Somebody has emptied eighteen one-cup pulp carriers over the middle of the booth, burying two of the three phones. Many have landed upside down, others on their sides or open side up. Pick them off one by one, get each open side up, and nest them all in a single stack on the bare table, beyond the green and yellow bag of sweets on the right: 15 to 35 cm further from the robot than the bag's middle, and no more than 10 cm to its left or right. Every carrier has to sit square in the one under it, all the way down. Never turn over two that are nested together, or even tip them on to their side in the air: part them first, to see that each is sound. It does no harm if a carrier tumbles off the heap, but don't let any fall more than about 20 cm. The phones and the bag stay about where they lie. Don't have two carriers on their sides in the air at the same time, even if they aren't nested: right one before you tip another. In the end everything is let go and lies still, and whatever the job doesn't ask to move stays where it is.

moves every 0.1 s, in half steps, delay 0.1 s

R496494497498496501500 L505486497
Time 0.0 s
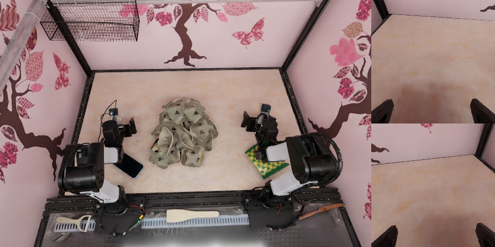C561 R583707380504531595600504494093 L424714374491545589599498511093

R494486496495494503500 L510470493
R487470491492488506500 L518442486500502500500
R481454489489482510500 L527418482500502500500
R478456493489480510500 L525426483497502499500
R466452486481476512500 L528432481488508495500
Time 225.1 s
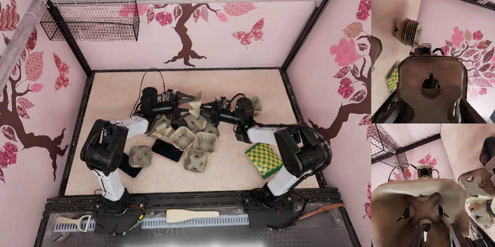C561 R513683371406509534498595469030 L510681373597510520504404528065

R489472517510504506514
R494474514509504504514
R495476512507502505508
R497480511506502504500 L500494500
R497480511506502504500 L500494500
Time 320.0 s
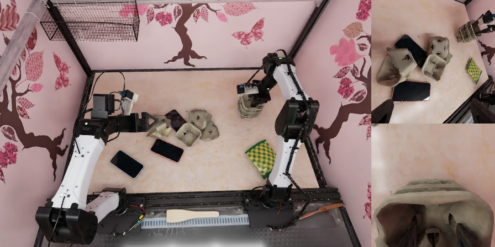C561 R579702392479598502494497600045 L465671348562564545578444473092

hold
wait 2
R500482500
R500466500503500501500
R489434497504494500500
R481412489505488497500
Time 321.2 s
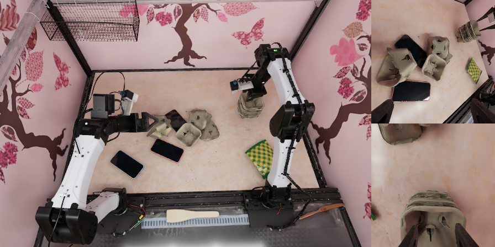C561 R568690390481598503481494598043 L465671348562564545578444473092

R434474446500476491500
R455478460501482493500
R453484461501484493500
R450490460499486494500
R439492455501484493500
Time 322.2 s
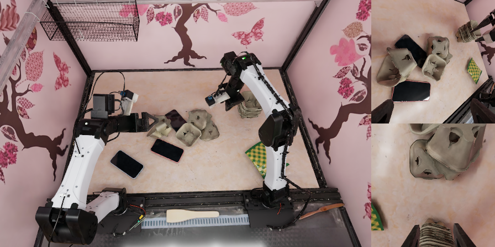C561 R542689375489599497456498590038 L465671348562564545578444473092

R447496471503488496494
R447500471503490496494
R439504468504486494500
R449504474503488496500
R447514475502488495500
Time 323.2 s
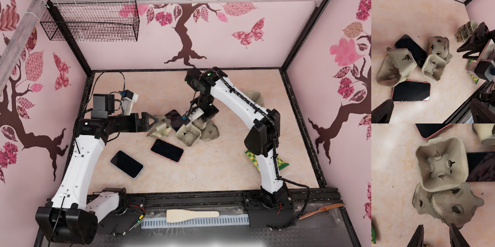C561 R517693360495600496437500578029 L465671348562564545578444473092

R464536496502488495500
R467536497502488495500
R469534496499488494500
R477528498500490496500
R483524502501492497500
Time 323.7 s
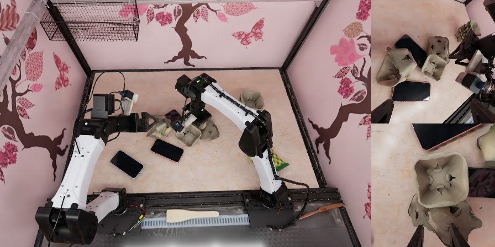C561 R511698358498600496432502573029 L465671348562564545578444473092

R487520502501492497500
R487522502500490496500
R488528499499490494500
R488530499499490494500
R489524501500490496500
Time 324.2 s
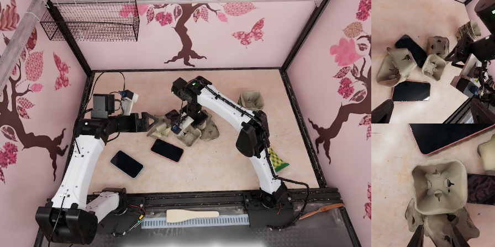C561 R508700357499600496429503571029 L465671348562564545578444473092

R493518504501492497500
R497516504499494498500
R500516504
R502516504
R501516502498496496500
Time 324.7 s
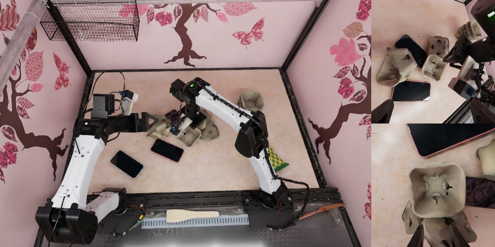C561 R507701357499600497428502569029 L465671348562564545578444473092

R501514502
R503512501
R501506502
hold
hold
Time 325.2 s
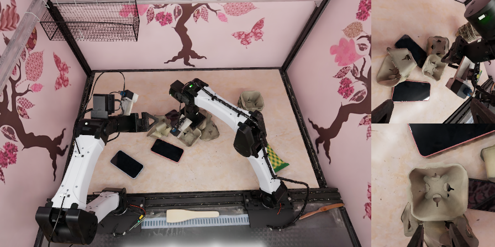C561 R507703357501600496426503568029 L465671348562564545578444473092

hold
R496514497500498500500
R492532493503496501500
R488554490503494501500
R484556490505492504500
R479540497509492509500
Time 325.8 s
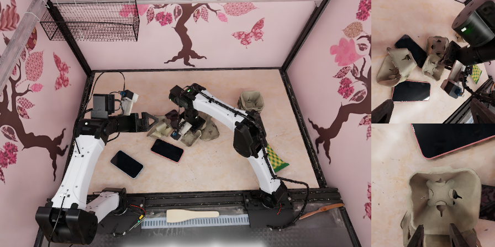C561 R508711355504600494425507566029 L465671348562564545578444473092

R477526503510494511500
R480514506510496511500
R483504506510498511500
R487502505506500508500
R488498504506500508500
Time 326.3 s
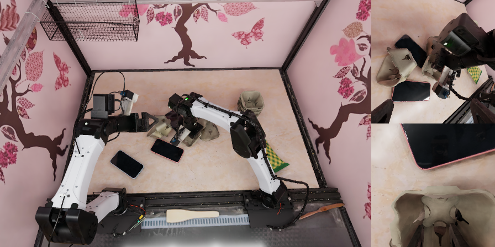C561 R506720355503600495424505564029 L465671348562564545578444473092

R490496503506500508500
R493500499505500504500
R493496499505500504500
R491494500505500504500
R495494498503500505515
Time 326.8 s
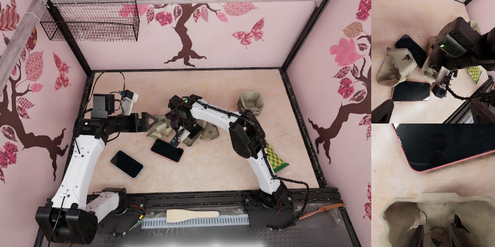C561 R505723355501600497423503564029 L465671348562564545578444473092

R496492497502500504515
R496490497502500504508
R496486497
R496486497
R496486497
R496486497
R496486497
R497486499502500504521
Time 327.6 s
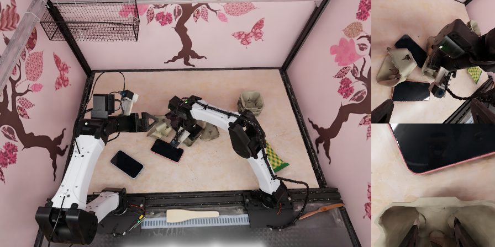C561 R505724355501600497423503564043 L465671348562564545578444473092

R497486499502500504521
R496488502502500504516
R498494501501500502515
R500500500500500500515
R499502498500500500515
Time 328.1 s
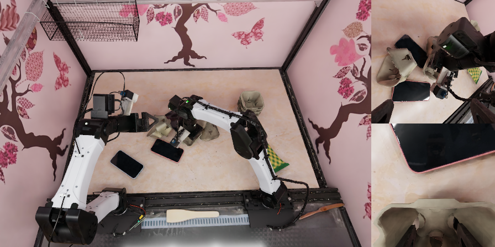C561 R505722355500600498423501564048 L465671348562564545578444473092

R500502500500500500515
R500502500500500500515
R500500500500500500515
R500500500500500500515
R500492500500500500515
R499482498500500500515
R499460498500500500515
R498440496500500500515
R496434500501500502515
R497440499500500500515
R502462495497500499515
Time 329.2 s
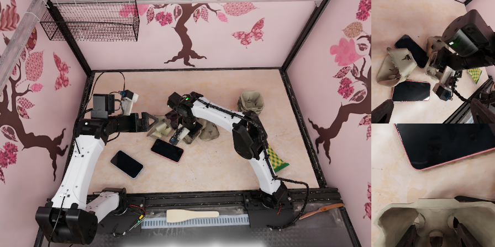C561 R504716355499600499423500564048 L465671348562564545578444473092

R505480493496500497515
R505490493496502497515
R503492496497500499515
R499490498500500500515
R499490498500502500515
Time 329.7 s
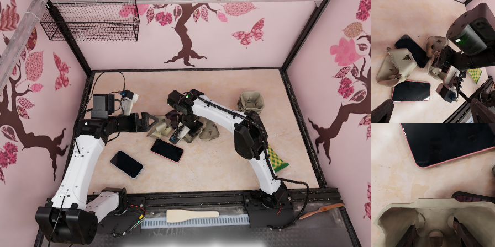C561 R504713355500600498423501564048 L465671348562564545578444473092

R498490501500500500515
R498492501500502500515
R498496501500500500515
R500502500500500500515
R500504500500500500515
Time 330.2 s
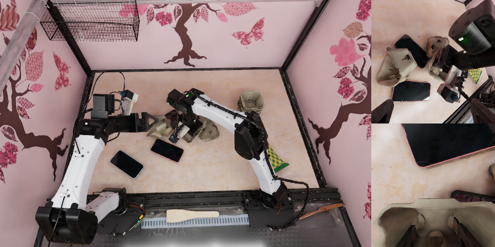C561 R504712355500600498423501564048 L465671348562564545578444473092

R500504500500500500515
R500504500500500500515
R500504500500500500515
R500504500500500500515
R500504500500500500515
R500504500500500500515
R500504500500500500515
R500504500500500500515
R502504499500500500515
R502502499500500500515
R500500500500500500515
R500496500500500500515
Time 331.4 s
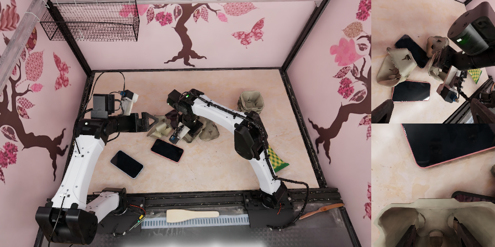C561 R504712355500600498423501564048 L465671348562564545578444473092

R498496501500500500515
R504480503501504502515
R509464504501508502515 L500498500
R521438510500514504515 L506502504
R531414516501518506515 L515504508
R537404519502522508515 L520506512499500503500
R549406522501524506515 L532516524
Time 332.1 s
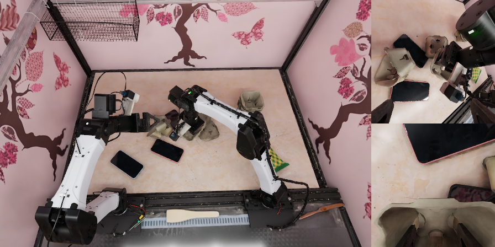C561 R506705356498600499426499568048 L467671348563564544577444472092

R559418519500524504515 L541526535498498505500
R565426518497524504515 L550528544498498505500
R548448511496518502515 L533522537500496504500
R551452517497518504515 L534522541503494505500
R557454520498520505515 L542518546505494504500
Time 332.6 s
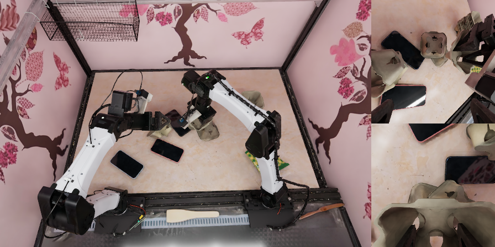C561 R516691361494600502437495578048 L476677352563567539578445471092

R569450525499522507515 L556526552504496507500
R556456521501518506515 L541518544503496505500
R558458522501518506515 L540512547506494504500
R559464524501516506515 L544506552508494503500
R571466529501518506515 L556514557509496504500
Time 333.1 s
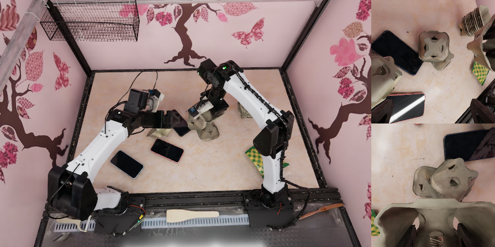C561 R527684365492600503447493585048 L485684357560571536580447471092

R558472526501516506515 L544512547506496504500
R561474527501514506515 L536518544506496504500
R561476527502514508515 L535518543506496504500
R570476532503514510515 L544526547506498504500
R557478525504512507515 L537520537506498504500
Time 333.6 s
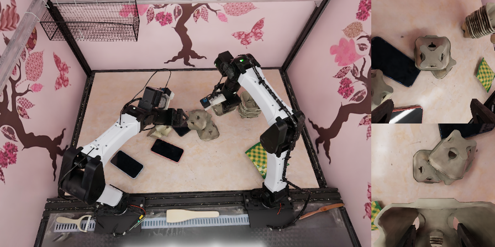C561 R540681371489599504459492591048 L494690362558573535581450470092

R560482525504512507515 L523516531507496501500
R561490527501512506515 L515508529507496501500
R571492533502514508515 L515510529507496501500
R559494528501512506515 L514512522505496502500
R559496528503512505515 L509504518504496500500
